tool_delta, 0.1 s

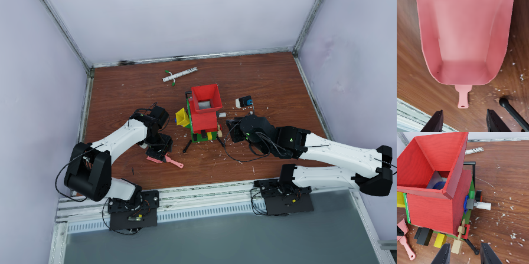R 108 705 406, -42 54 73, 91 22 37, 28. L -152 877 348, 23 97 -11, 41 1 91, 42. Camera 936, -2 89 46, 100 2 0

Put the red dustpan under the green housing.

R500500500500500500501 L500500501500500500501
